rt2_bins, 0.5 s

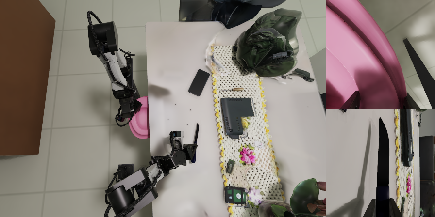R 357 -135 40, 79 39 -47, 53 -4 85, 17. L 44 107 -46, 11 -7 -99, -80 59 -13, 51. Camera 197 -149 897, 2 25 -97, 100 -6 0

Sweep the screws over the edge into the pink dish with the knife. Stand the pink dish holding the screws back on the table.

0 114 127 119 121 137 127 255 128 127 128 128 128 128 220
